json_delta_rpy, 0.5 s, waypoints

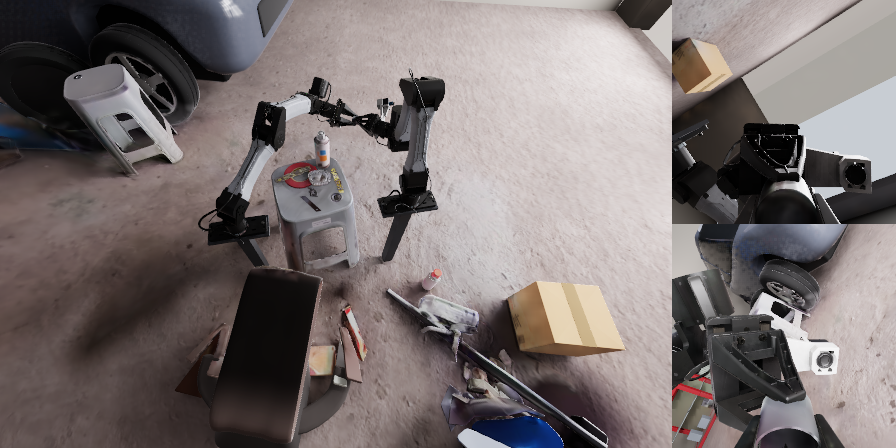R 383 -205 104, 70 70 -10, 32 -44 -84, 32. L 395 -188 102, -35 -90 -26, 75 -44 49, 33. Camera -519 50 820, 51 -9 -86, -18 -98 -1

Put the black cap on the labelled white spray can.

{"right": {"position": {"x": -0.3, "y": 0.2, "z": 0.2}, "rotation": {"roll": 0.3, "pitch": 0.2, "yaw": 0.1}, "grip": 0.00}, "left": {"position": {"x": 0.4, "y": -0.2, "z": 0.5}, "rotation": {"roll": -0.1, "pitch": -0.5, "yaw": -0.5}, "grip": 0.00}}
